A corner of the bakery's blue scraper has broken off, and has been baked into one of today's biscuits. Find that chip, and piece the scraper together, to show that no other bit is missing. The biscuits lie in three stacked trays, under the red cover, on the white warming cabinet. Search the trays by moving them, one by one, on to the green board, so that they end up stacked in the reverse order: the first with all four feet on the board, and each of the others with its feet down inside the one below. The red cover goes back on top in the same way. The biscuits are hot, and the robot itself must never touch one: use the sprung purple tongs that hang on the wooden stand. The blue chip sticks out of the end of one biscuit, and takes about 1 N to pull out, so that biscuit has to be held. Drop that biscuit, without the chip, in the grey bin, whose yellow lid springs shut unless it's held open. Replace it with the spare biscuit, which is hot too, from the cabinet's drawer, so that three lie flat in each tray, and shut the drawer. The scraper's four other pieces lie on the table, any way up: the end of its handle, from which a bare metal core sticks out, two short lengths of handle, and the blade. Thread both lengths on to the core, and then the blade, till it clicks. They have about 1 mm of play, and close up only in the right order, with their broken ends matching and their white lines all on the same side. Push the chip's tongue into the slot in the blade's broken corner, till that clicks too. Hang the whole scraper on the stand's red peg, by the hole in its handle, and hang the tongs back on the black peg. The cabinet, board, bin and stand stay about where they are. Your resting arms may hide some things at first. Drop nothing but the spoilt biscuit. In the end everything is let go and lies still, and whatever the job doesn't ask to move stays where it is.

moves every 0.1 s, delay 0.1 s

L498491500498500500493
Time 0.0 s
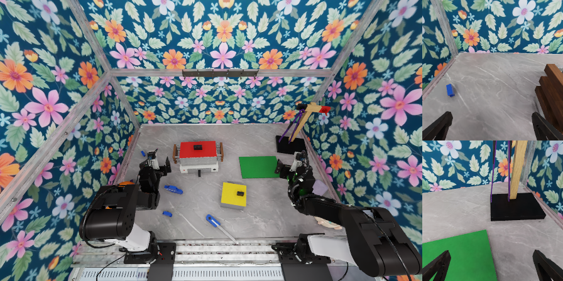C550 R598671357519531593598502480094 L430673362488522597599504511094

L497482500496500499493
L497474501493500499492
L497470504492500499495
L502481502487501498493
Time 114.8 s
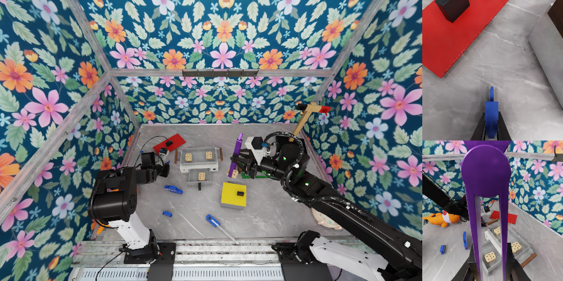C550 R519619333414516548549500587033 L435699366517574565596501473012

L499505498
L500506497
L500505497
L500506497
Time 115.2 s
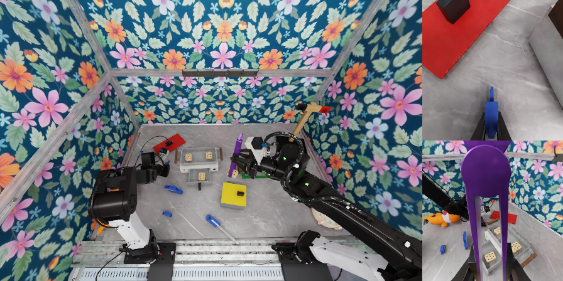C550 R519619333414516548549500587033 L435699366517574565596501474012

L500506497
L500506497
L500506496
L500506496
L500505496
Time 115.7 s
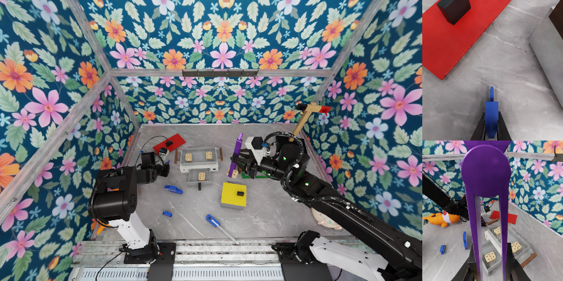C550 R519619333414516548549500587033 L435699366517574565596501474012

L500506496
L500505495
L500506495
L500506495
L500506495
L500506495
L500506495
L500505496
L500505495
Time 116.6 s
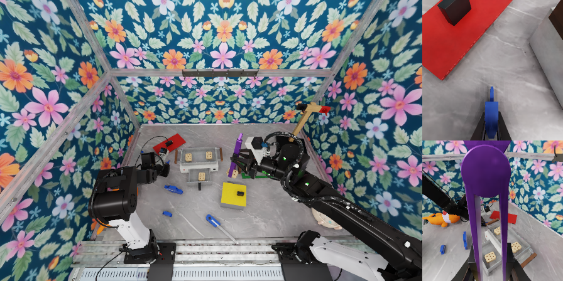C550 R519619333414516548549500587033 L435699366517573566596501474012

L500505495
L500505495
L500505495
L500505495497499499531
L500505495497499499531
L500504496498500500524
hold
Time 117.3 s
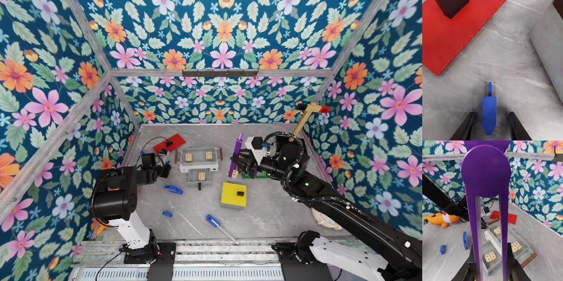C550 R519619333414516548549500587033 L435700365517574565597500474042

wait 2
R505501501 L498489498
R510503501 L496478495500499500500
R518507502 L496467493
R522510500500500500500 L496457495
R523511499 L495451498503500501500
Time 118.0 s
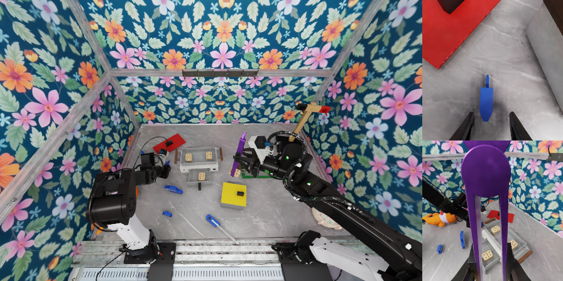C550 R524620335415516551551500586033 L436698362518576562597499474042

R523510498500498499500 L495449500503500501500
R522510497 L500445500503502501500
R521511496501497499500 L506442499503504502500
R513510494500497499500 L506452500503504502500
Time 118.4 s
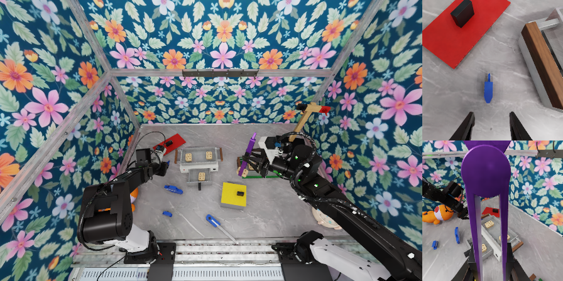C550 R533623336417516553554501584033 L435686360517577562597499475042

R512510495500496499500 L514455497502507503500
R513509496500496500500 L522458493501510504500
R515510497 L525456492501511505500
R515510496500497500500 L529455492502513506500
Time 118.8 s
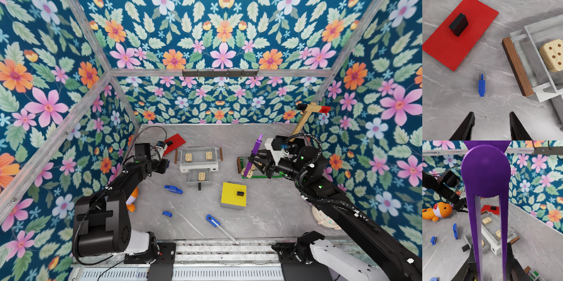C550 R538625337417517553554501584033 L439677358519579559595499469042

R514508495501497500500 L532459489501515507500
R513507495502497500500 L531466488500515507500
R514508496502497499500 L533469486500516508500
R515508497502497499500 L534471485500516509500
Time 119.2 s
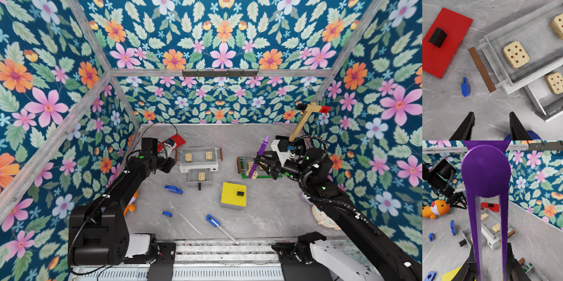C550 R544628337418517554555502583033 L450670354524582552589503455042

R513507497502497499500 L532472487501514508500
R514509496501496500500 L532473487501515508500
R514510495501496500500 L533474486501515508500
R513509496501496500500 L530476488502514506500
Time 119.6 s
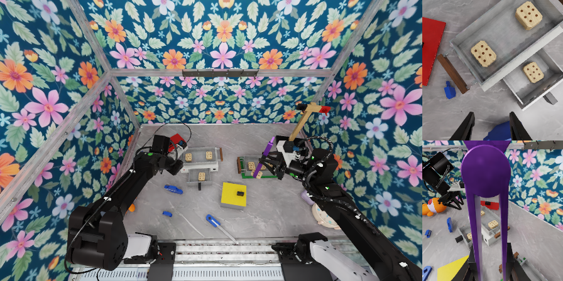C550 R550630338419517556556501583033 L461667349525586544580507441042

R513509496501496500500 L532479488501515506500
R513509496501496500500 L533482487500515507500
R512510496500496500500 L531482490501514506500
R513512497500496500500 L533486489500515506500
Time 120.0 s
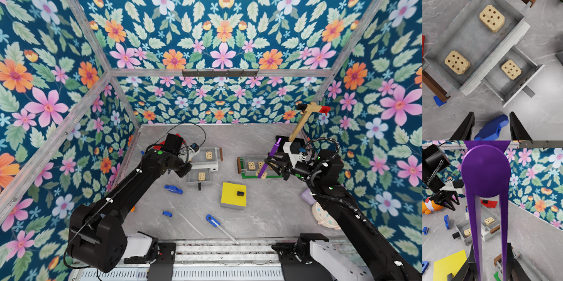C550 R556632338419517557557500582033 L473664344526589537569510428042

R514513497500496500500 L533489487499515507500
R513514498499496500500 L530488489499513506500
R513515497499496500500 L533488488499514506500
R514515497499496500500 L533489488499515506500
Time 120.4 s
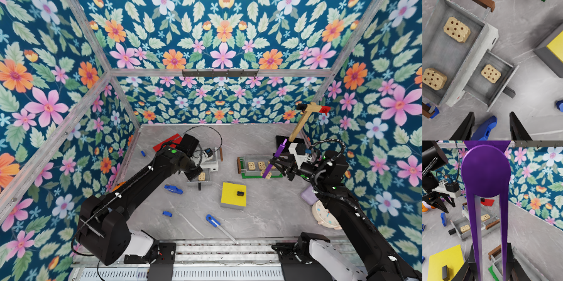C550 R562634339420516557558499581033 L484664339525592529556510418042

R513515496498496500500 L531490489500514506500
R513517496497496501500 L534491487499515506500
R512519495497496501500 L534491486499515506500
R511517496497496501500 L531491489499514505500
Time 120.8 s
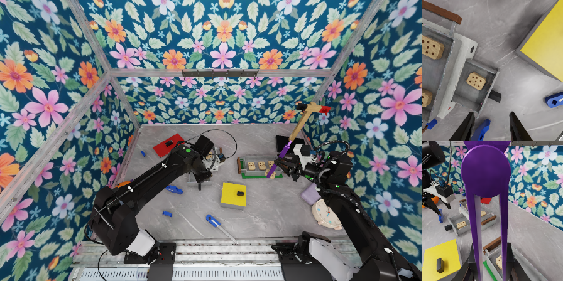C550 R568636340420517558559498581033 L495665334522595521542510410042

R505514495497496502500 L532493487499514505500
R499510494497495502500 L533494486498515506500
R496507493498495502500 L532493487499514505500
R496507494497496502500 L534494486498515505500
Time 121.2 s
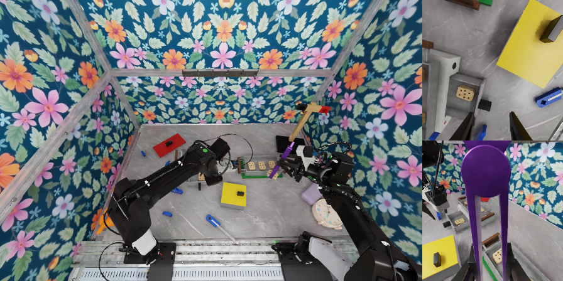C550 R570638340420517558558497581033 L506666330519597514526509404042

R497507495497497502500 L533496485498516506500
R497508495496497502500 L530495487498515505500
R497508495496497502500 L532499485497515506500
R497508495496497502500 L529499484497515506500
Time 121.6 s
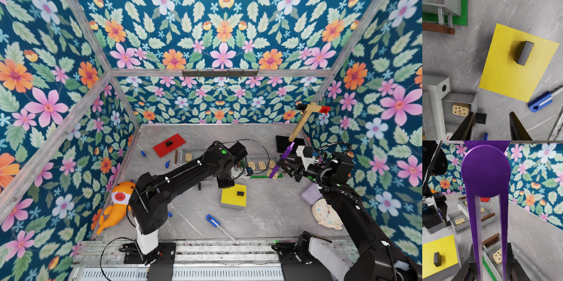C550 R570638340420517558558497581033 L518668326515599508511507401042

R497507495496497502500 L530499485497515506500
R497507495496497502500 L518497488498511504500
R498507495496497503500 L512498491498509503500
R498506495497497503500 L509498492499507503500
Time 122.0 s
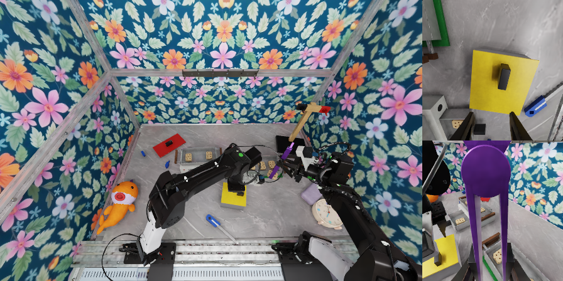C550 R570639340420517557558497582033 L527671321509600503497503400042

R498506496497497503500 L513498493499507502500
R497506496497497502500 L514499492499507502500
R497506496497498502500 L511498493499506501500
R498506496497498502500 L509496495499505501500
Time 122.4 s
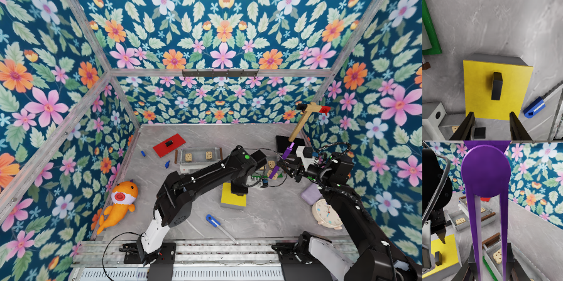C550 R570639340420517557558497582033 L530673320506600501492501400042

R498506496496498502500 L508496496499505500500
R498506496497498502500 L509495496500505500500
R498506496497498502500 L509496495499505500500
R498506496497498502500 L508495495499505500500
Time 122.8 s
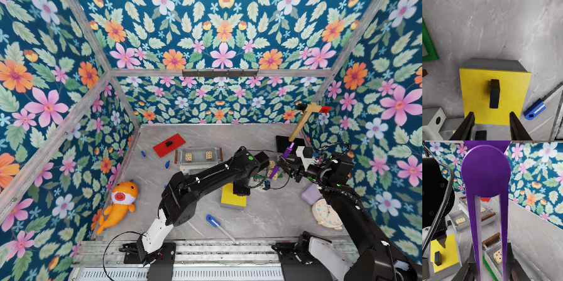C550 R570639340420517557558497582033 L532675319505600500488500401042

R498506496497498502500 L506494496500504500500
R498506496497498502500 L503493497
R498506496497498502500 L502492498
R498505496497498502500 L503491499
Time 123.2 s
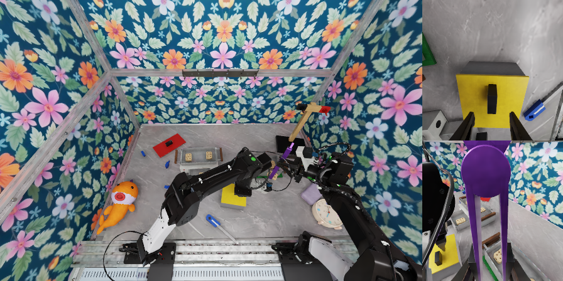C550 R570639340420517557558497582033 L533675318504600499486500401042

R498503497497498502500 L503491499
R499502498498498502500 L503492499
R499503499 L502492499
R499502499 L502493498
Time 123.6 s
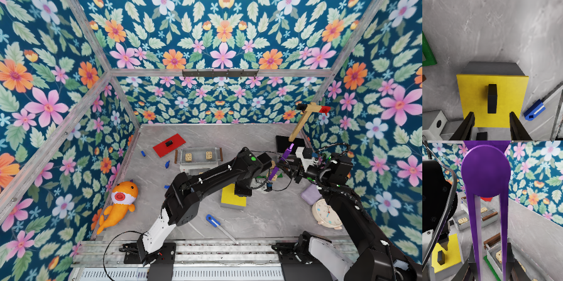C550 R570640339419517556556499583033 L533675318504600499486500401042

L502493498
L502492499
L502493499
L502492499
L502493499
L502493499
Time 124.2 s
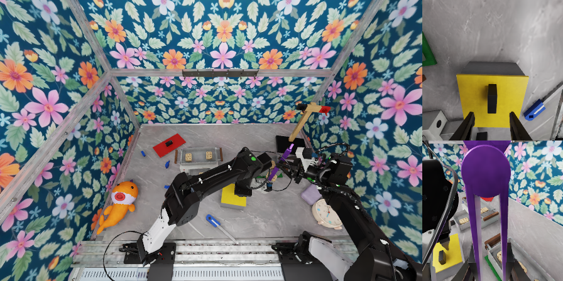C550 R570640339418517555556499583033 L533675318504600499486500401042

L502492498
L502493498
L502492499
L502493499
L502493499
L502493499
L502492499
L502493498
L502493499
L502494498
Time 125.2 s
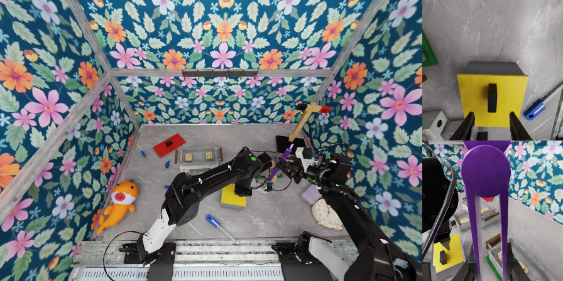C550 R570640339418516555556500583033 L534675318504600499486500401042

L502494499
L502494499
L502502499
L501508500
L501510500
L502511500
L504508502501502497500
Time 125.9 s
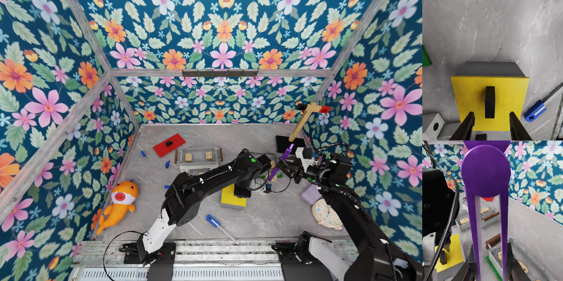C550 R570640339418517555556500583033 L533678318502600498485499401042

L504508502501502497500
L504504502501501497500
L505502502501501497500
L504502502
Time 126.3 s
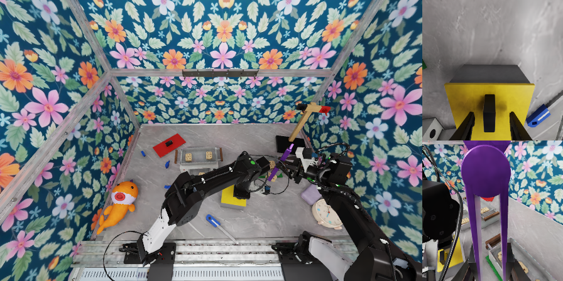C550 R570640339418516555556500583033 L533681318503600498484499401042

L503505501
L502506500
L503502501
L504499501
